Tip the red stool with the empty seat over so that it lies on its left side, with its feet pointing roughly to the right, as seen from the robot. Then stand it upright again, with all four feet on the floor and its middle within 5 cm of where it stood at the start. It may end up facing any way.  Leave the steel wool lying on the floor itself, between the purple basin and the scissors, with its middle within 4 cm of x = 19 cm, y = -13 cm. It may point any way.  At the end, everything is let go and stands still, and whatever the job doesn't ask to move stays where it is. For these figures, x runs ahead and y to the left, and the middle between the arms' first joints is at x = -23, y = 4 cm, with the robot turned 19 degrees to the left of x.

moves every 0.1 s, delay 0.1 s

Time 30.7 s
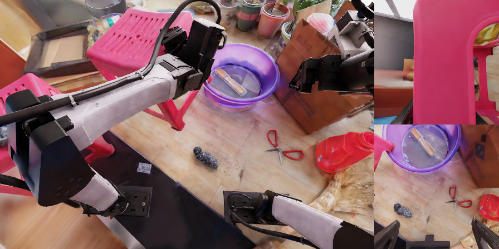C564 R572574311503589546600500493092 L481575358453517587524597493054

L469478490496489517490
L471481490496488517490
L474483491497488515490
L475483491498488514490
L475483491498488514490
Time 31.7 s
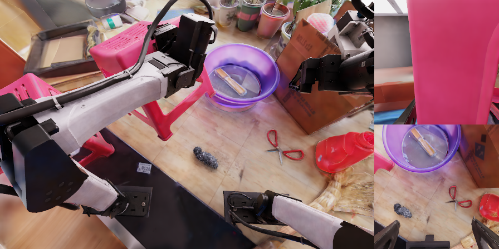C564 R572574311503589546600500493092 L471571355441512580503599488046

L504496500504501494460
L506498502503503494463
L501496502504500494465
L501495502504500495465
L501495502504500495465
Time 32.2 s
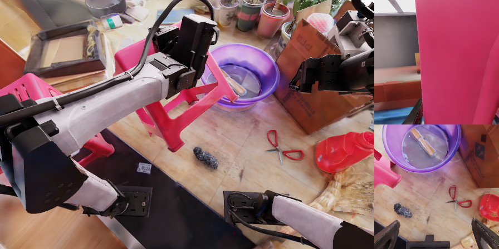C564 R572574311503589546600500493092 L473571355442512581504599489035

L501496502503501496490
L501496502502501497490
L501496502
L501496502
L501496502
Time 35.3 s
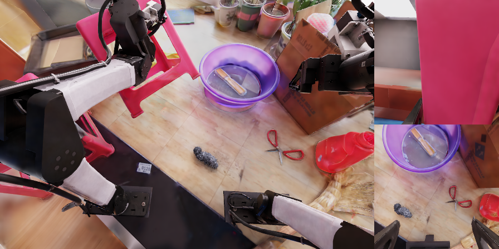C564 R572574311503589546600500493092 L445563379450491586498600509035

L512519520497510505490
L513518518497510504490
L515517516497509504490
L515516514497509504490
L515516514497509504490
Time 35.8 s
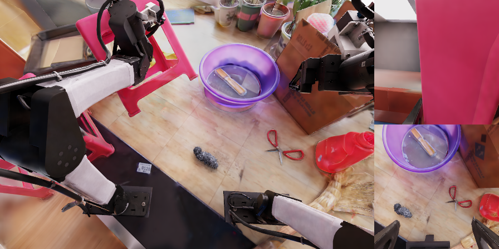C564 R572574311503589546600500493092 L443564381451491587497600509035

L515516514497508503490
L515516514497508503490
L513514512497507503490
L510507508499506502490
L506500503500504501490
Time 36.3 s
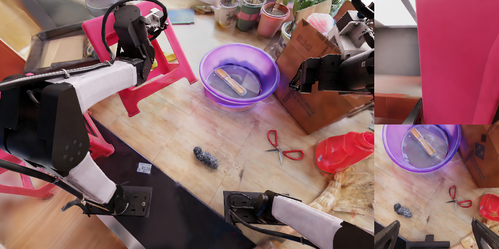C564 R572574311503589546600500493092 L446569384457493590494600505035

L503497500
L501498499
L499498498
L499498498
L499498498
L504504493502499502490
L509510487504500504490
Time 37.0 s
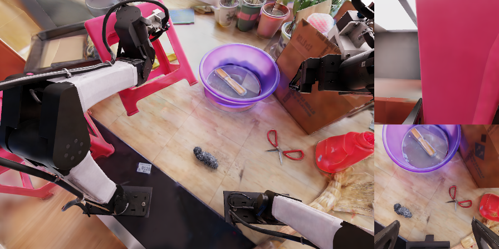C564 R572574311503589546600500493092 L447568384459490591494600508035

L510520484503499505490
L514534485497500507490
L514537487495500507505
L511535489496500506500
L511530488495500504514
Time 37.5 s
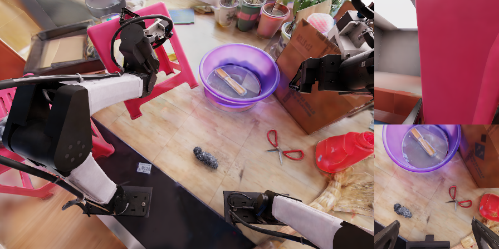C564 R572574311503589546600500493092 L450570378459480589490598518035

L514528486494500503507
L516529482493501502506
L516531479491501502500
L516534475490502501505
L517538472489502500500
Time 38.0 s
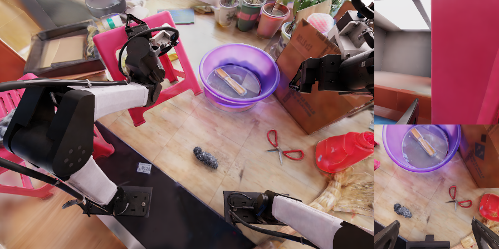C564 R572574311503589546600500493092 L455572373460479589489598518046

L518542471488502499505
L517545471487502498500
L516548472487502497500
L515551472486502497500
L513552473486502498505
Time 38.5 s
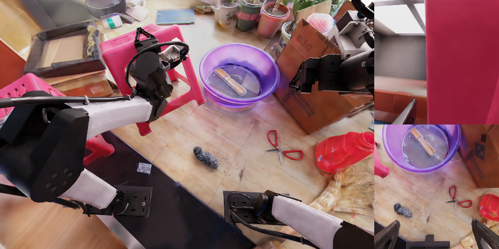C564 R572574311503589546600500493092 L463577362464486592493599513051

L512554473486502498505
L510555473486501498500
L509558474486501499500
L507559474486500500500
L505558475487500501500
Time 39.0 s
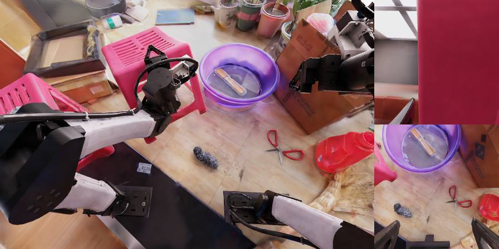C564 R572574311503589546600500493092 L471587352470496595500600504055

L501551480489499502500
L498547482490498503500
L497545484490497504500
L498545484490498505500
L497542486491498505500
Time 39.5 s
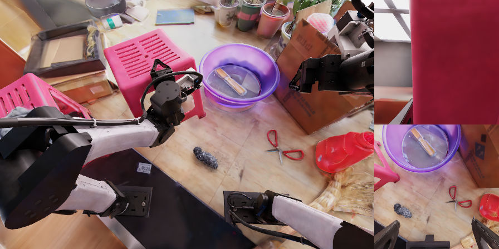C564 R572574311503589546600500493092 L474594347472500596503600501056

L497542487491498505500
L497542489492498505500
L496542489492498505500
L496543489491498506500
L495542489491497506500
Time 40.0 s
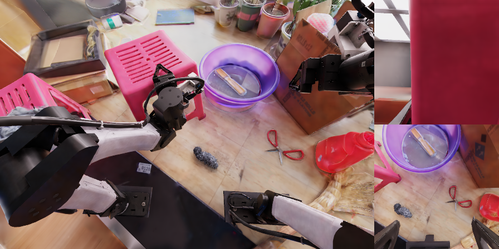C564 R572574311503589546600500493092 L475596345473500596504600501056

L495538491491497506535
L493535492491497507535
L493534493491498507517
L493534493491498507500
L493534493491498507500
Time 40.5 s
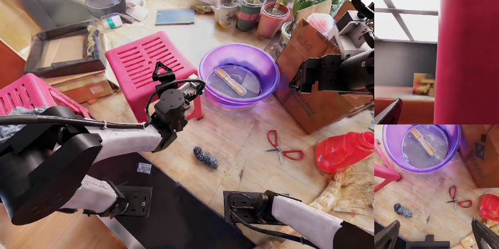C564 R572574311503589546600500493092 L476597345472500596505600501090

L493534493491498507500
L493534493491498507500
L494529494493498506500
L496519496495498504500
L498514497496499503500
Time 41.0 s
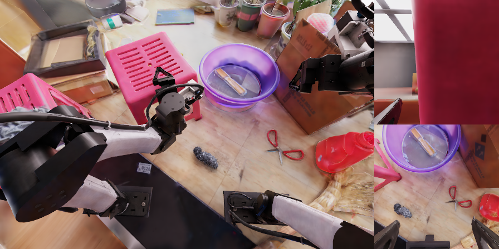C564 R572574311503589546600500493092 L474603343471505595500600495090

L499508498
L500504499
L501503499
hold
hold
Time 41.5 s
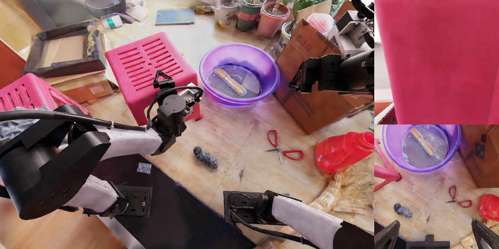C564 R572574311503589546600500493092 L474605343470506595499600494090

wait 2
L505500490500503500500
L511499480500507500500
R493508496499497500488 L517496469501510499500
R486517493499494500488 L519488465503511497500
R487516492499494499494 L514485474503508496500
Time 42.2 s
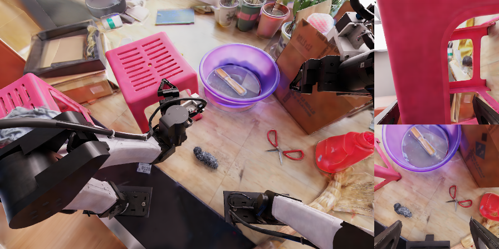C564 R571577310502589545600500494081 L480608334480508598495599491091

R481518489500491499500 L509481479503507496500
R477522488501489499500 L507478480502506495500
R473528485499487499500 L508476477502507495500
R472530485499487499500 L503466482501506492500
R472531485499487499500 L497459488500505491500
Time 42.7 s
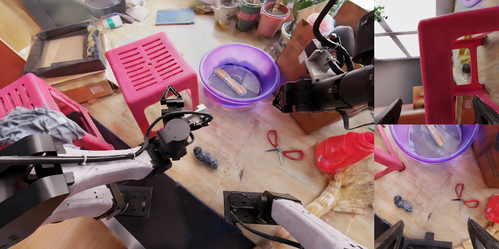C564 R563586306498590544600500505081 L484604325490509599494599490091

R472531484499487498500 L496449492501504487500
R480522488499490498500 L502452497504504485500
R481523488499491498500 L502451498503503483500
R480526488499490498500 L498455498500503485500
R476531484498489498500 L495448497500502482500
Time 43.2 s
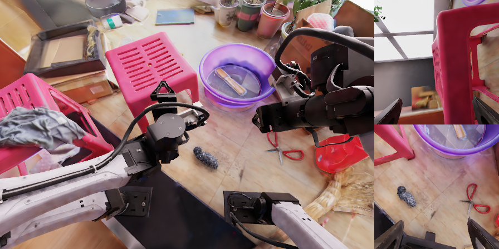C564 R553598301491591541598500522081 L480594321492515599497599484091

R483523488499492498500 L497451499502501481500
R483524489499492499500 L494462501501499480500
R481526488500492499500 L489474502499496481500
R477532485498490499500 L484476503498494479500
R484524488499494498500 L488474504501495480500
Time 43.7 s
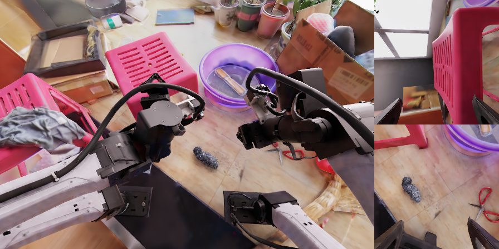C564 R543609296486592537593499538081 L477587320493523597508597478091

R484524488499494498500 L487473504501494479500
R481527488499493498500 L485475503499494480500
R478532485498492499500 L483475503498493479500
R485525488499495499500 L488474503501494480500
R486525489499495499500 L488475503501494480500
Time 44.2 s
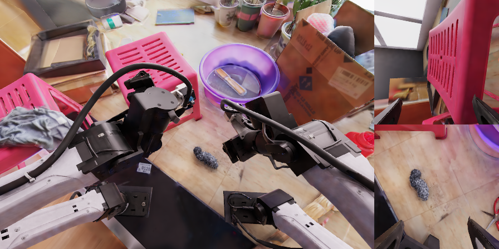C564 R533621290482593531586500551081 L470584321487532594526593472091

R482527490500493499500 L486478502499494481500
R479534487498491498500 L483477502499493480500
R486528489497495497500 L488476502501495481500
R489531492497496497500 L488477502501495481500
R488535496498495498500 L486478502499494482500
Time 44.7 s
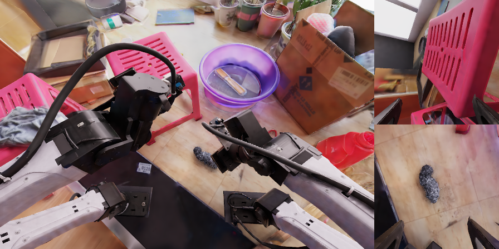C564 R525630287478593529579500561081 L465583321484540590539587469091

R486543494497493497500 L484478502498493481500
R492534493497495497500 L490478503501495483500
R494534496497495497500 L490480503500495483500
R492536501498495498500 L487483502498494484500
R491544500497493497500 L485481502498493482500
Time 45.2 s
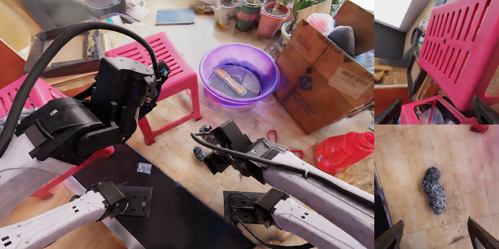C564 R519643288476593528575500566081 L458581321481548585554578468091

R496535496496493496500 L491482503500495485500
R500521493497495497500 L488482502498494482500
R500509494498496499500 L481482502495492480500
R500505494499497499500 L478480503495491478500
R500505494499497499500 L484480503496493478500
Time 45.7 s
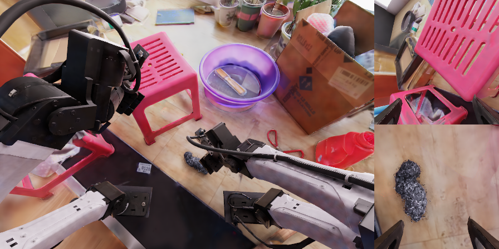C564 R518652289478594525572499569081 L449579321479560577570565469091

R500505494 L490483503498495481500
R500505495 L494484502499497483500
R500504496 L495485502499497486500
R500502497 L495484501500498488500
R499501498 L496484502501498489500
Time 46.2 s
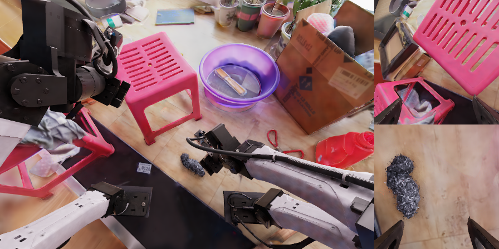C564 R518653288478595524571499570081 L443577321483570570583548472091

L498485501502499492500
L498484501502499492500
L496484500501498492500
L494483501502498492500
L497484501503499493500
